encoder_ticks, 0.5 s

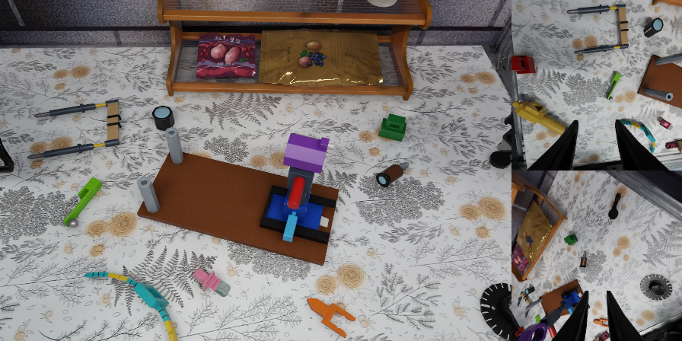R joints -4 68 67 -61 0 45, 279 -324 204, 47 -4 -88, -68 -65 -33, 25. L joints 14 81 70 -62 11 9, 297 348 155, 31 -11 -94, 4 -99 13, 53. Camera -30 4 590, 59 -2 -81, -2 -100 1
2004,2818,2812,1352,2049,2565,25,2209,2973,2839,1338,2170,2149,53

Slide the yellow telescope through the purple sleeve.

2004,2818,2812,1352,2049,2565,25,2308,2901,2712,1405,2074,1983,53
